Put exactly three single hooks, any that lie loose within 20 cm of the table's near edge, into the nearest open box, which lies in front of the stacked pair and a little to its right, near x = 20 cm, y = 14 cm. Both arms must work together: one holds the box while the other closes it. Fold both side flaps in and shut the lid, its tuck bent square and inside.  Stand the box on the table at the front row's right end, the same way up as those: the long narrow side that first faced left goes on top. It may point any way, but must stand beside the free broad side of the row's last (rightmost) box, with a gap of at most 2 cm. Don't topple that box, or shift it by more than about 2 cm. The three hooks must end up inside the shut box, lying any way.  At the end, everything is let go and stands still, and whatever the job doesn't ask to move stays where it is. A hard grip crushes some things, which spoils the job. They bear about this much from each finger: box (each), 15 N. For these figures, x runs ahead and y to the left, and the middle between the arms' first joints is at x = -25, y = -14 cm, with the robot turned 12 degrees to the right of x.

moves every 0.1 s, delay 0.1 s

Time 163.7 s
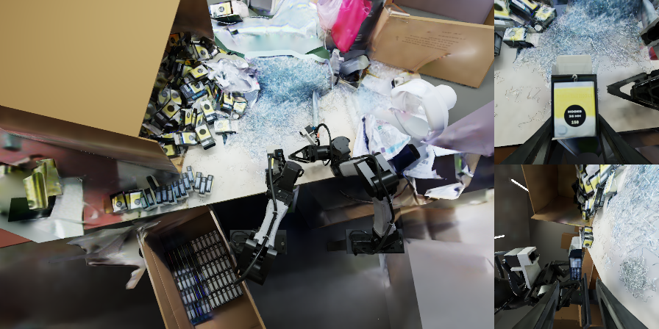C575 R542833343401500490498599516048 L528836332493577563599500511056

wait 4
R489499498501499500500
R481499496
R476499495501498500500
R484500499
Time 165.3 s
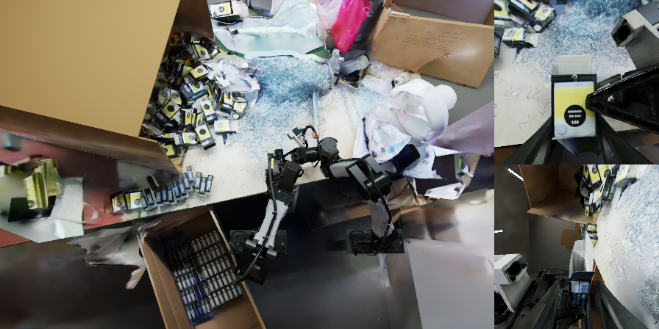C575 R531831340401499485496598518048 L529835332494577563599500510056

R495501502
R497501503
R499501504499502499472
R499502504499502499472
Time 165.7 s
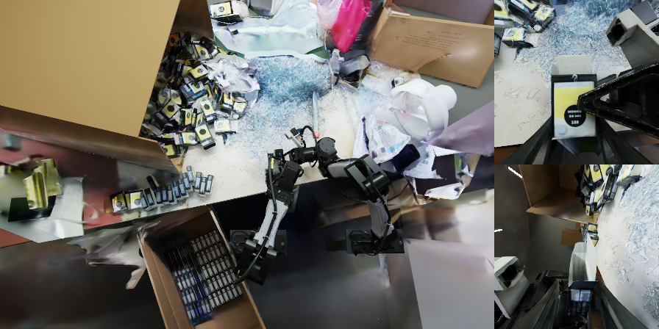C575 R529831339401499484496598518041 L529835332494577563599500510056

R500501503500502499487
R500500503
R500500503
R500500503
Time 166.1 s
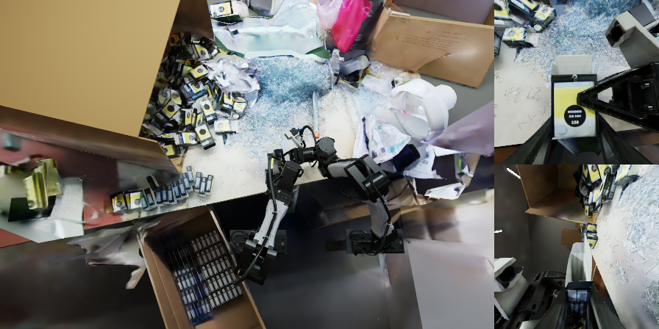C575 R529832339401500484497598518023 L529835332494578563599500510056

R501500503
R501500503
R501500503
R501499503
R501500503
R501499503
R501499503
R501499503
R501499503 L500500500500500500513
R501500503 L500500500500500500513
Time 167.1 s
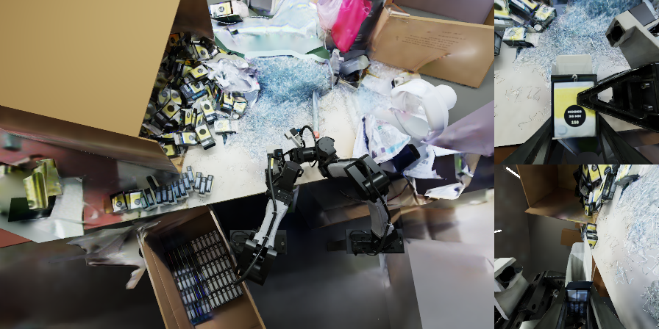C575 R529832340401500484497598518023 L528835332493578563599500511059

R501498502 L500500500500500500507
R501498499
R501498498
R501498498
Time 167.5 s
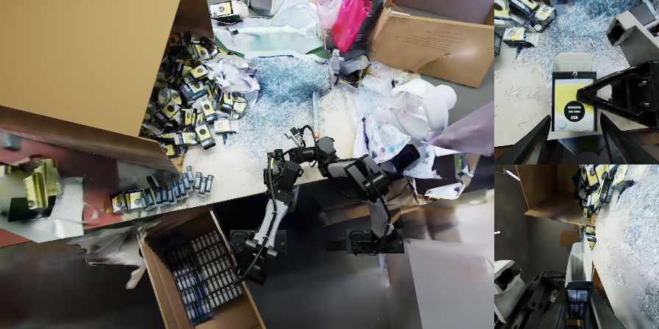C575 R528832341401500486498598518023 L528835332493578563599500511068

R501498498 L500489491
R501498498 L501478481499501501500
R501498498 L502472480
R501498498 L495482489498507501500
R500498498 L486497494493512503500
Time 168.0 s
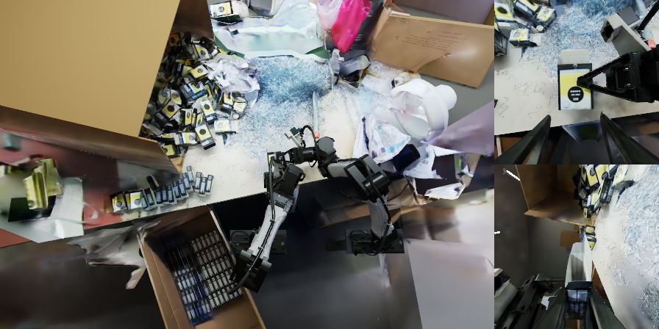C575 R528832341401500486498598518023 L528829327494579562600501508068

R501498498507499501500 L481508494488518506500
R501497498514500502500 L484510494486524506500
R501497497520500503500 L487510494485527505460
R501496496524500503500 L489512494485528505460
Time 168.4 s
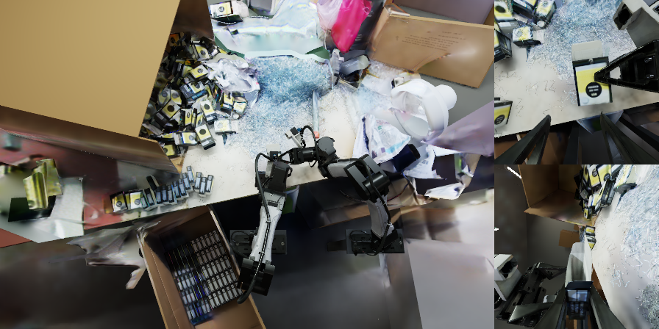C575 R529832340401500486497597524023 L520830325496585553600507496058

R501494497526500503500 L489512495485529504474
R501493498528501503500 L488512495485529504492
R501494498528501503500 L488511496486529504500
R501496497528501503500 L488511495486529504500
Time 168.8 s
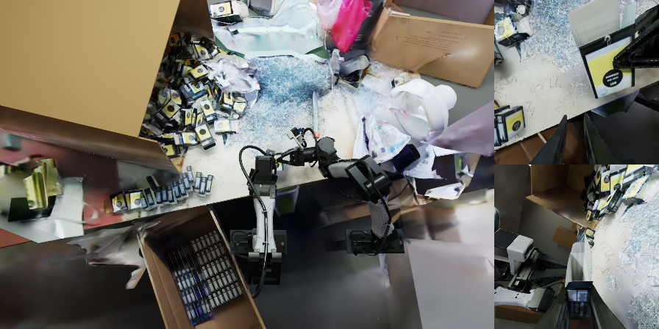C575 R529831340401501486494589546023 L513833323501593538596511472022

R501497497527501503500 L486510495487529503500
R501497497527501503500 L485510496487528503500
R500497498527501503500 L484511496487528503500
R500496498527501503500 L484511496487527504500
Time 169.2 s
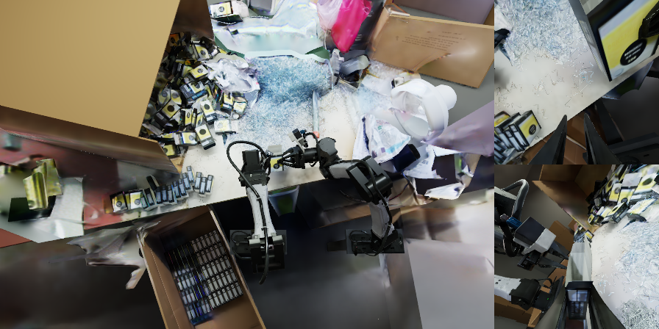C575 R529831339401501486491574567023 L506835322503597522585509448022

R500497498520501502500 L482511495486527504500
R499498498512501501500 L481511494486526504500
R499499499506501500500 L481518494487523504500
R499499499503501499500 L482526494488521504500
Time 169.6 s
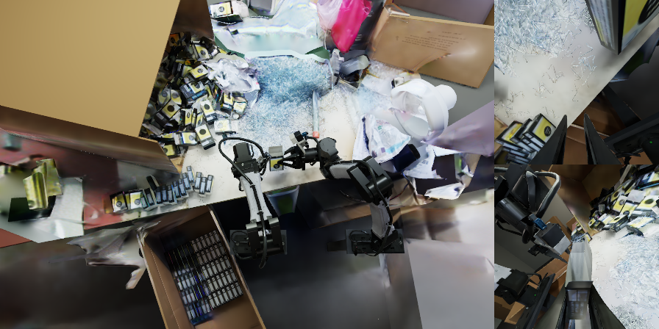C575 R530830339401501487490560579023 L500838321503600508570504428022

R499499499 L489530494491514503500
R499497498 L494529495495509501500
R499498498 L499528491496504500500
L502529485493502498500
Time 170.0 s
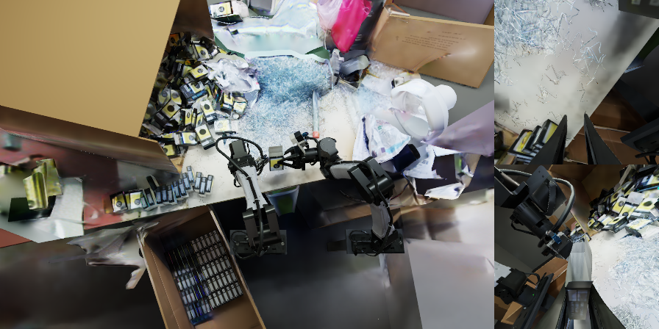C575 R530830339401501488491558581023 L496844323499600504558504419022

L502527485493501498500
L502525486494500498500
L503523486494499498500
L503522485494499498500
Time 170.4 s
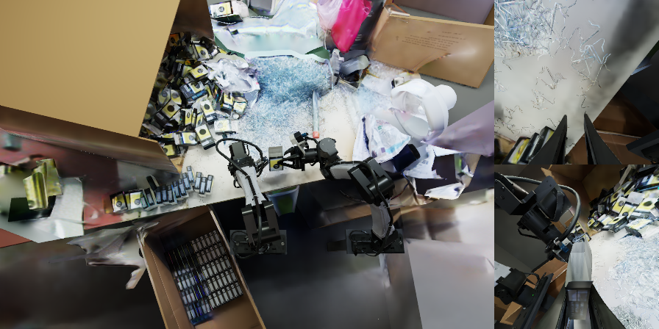C575 R529830339401502488491558581023 L496849323499600504557504418022

L503522485494499498500
L503522485494499498500
L503519485494499498500
L504516485493499498500
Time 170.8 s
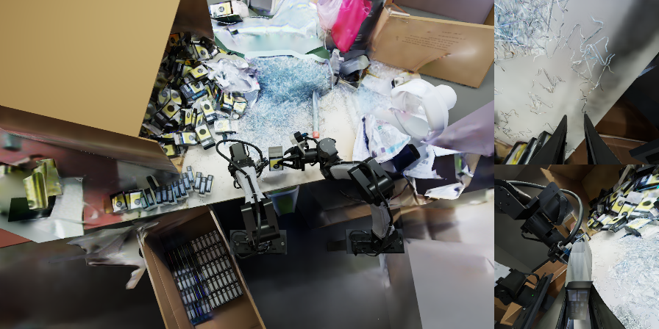C575 R529830339401502488492559581023 L496852323498600504557504418022

L504514485494499498500
L504514485494499498500
L504514485494499498500
L504514485494499498500
L503511488495500498500
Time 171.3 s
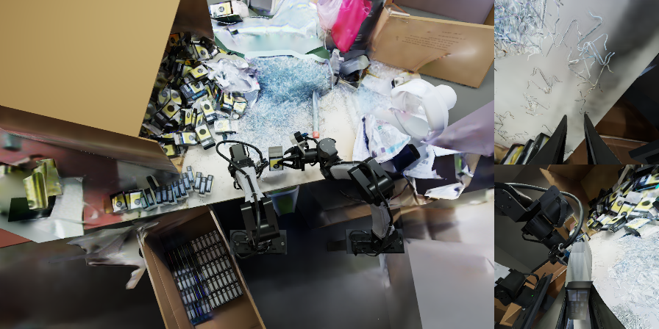C575 R530830339401502489492559580023 L496853322499600502557502418022

L502506493497500499500
L502503497
L502502498
L501501499
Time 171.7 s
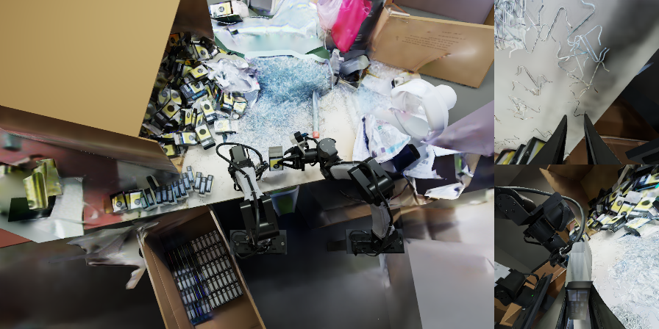C575 R530830339401502489492559580023 L496855319500600499558499418022

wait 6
L500503501
L500506500
L500509500
L500510499
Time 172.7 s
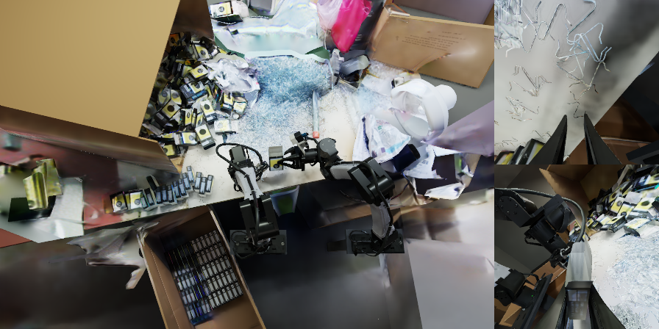C575 R530830339401502488492559581023 L496856319500600499558499418022

L500509499
R499500503 L500508499
R499500503 L500506499
R499500503 L501506499
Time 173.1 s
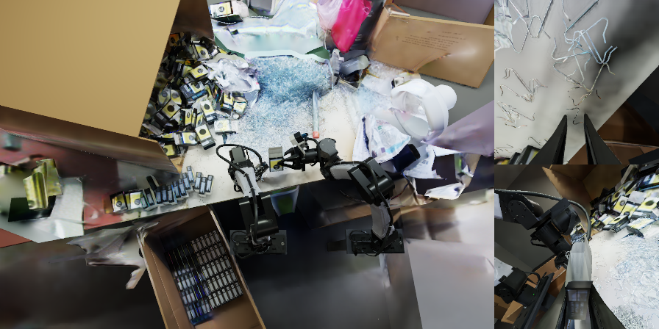C575 R530830338401502487491558581023 L496859319500600499558499418022

R500500503 L501506498500500499479
R499500503 L501506498500500499479
R499501503 L501505498499500499495
R500501502 L500503497
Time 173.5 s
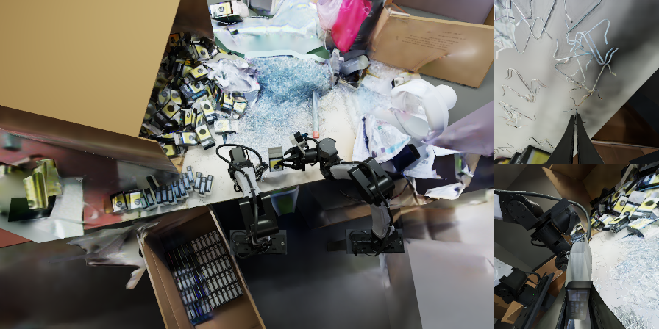C575 R529830338401502487491558581023 L496859320500600499558500419001

L501503497
L502503498
L501499499501501500499
L500495501502501500499
L500492503504501501499
L499488505506501501499
L499484506508501502499
L499482508509501502499
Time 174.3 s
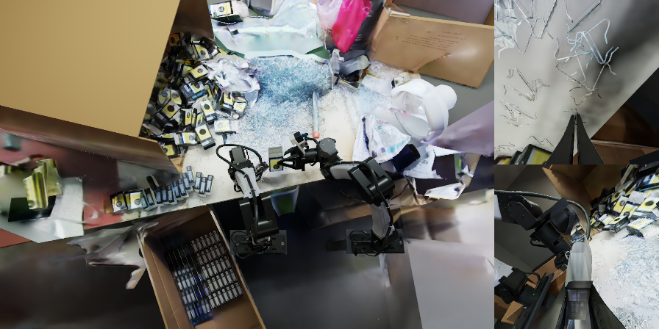C575 R529830338401502487491558581023 L496858320499600501558501419002

L500485507507501501499
L500490506505501500499
L500492504504501500499
L501492504504501500499
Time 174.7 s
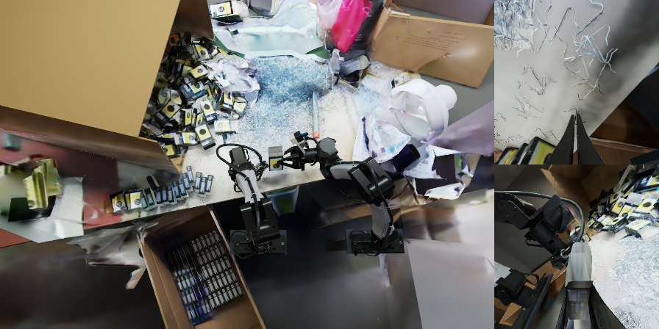C575 R529829339401502488492558581023 L495856321498600504558505419002

L501492504504501500499
L501492504504501500499
L501494504
L501497502
hold
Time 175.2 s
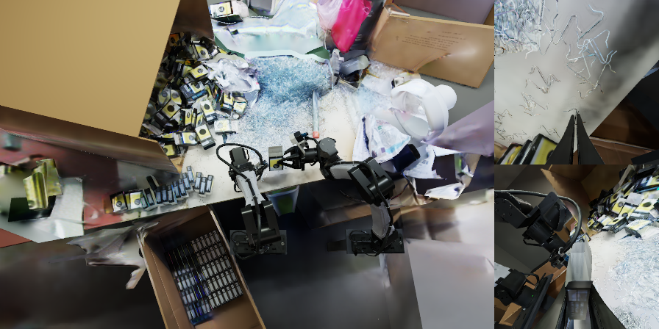C575 R529829339401502488492558581023 L496854321498600507558507419002

hold
hold
hold
L501484506507499502499
L503468511514498503499
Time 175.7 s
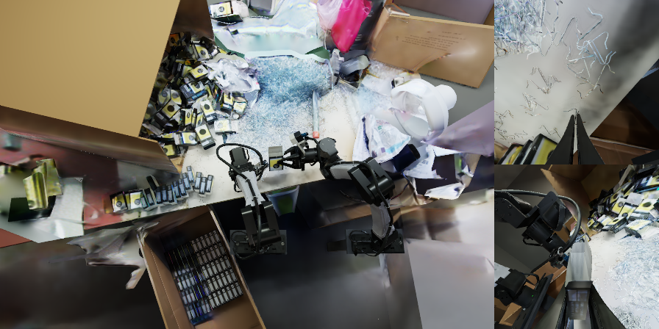C575 R529829339401502488492558581023 L496853322498600509557508418002

L508460514516492500499
L514464513512486496499
L518469512509480491499
L518465517510477489499
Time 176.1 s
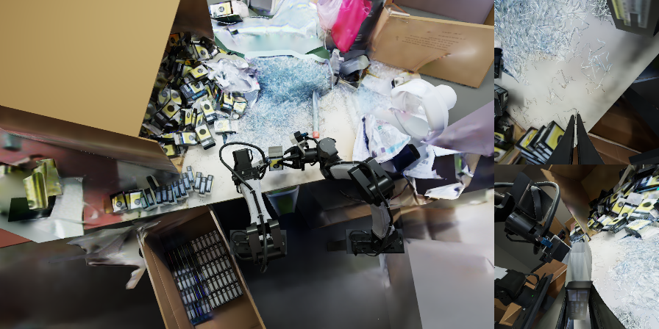C575 R529829339401502488492558581023 L498843325496597523562520424002

L518460521512475488499
L519460521511474488499
L520461520511473487499
L519461519511473487499
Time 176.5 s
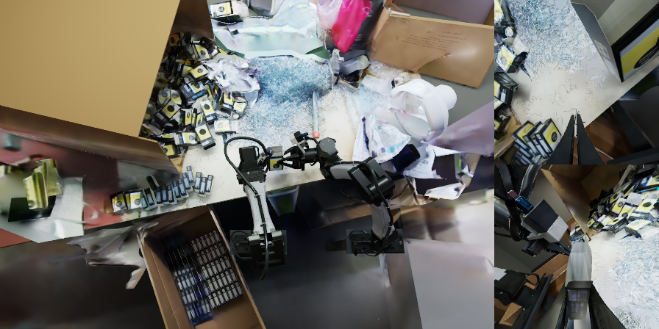C575 R529829339401502488492558581023 L504833329500594533578520441002

L519460518511473487499
L518461518510473487499
L519466518511473487499
L519470517511472488499
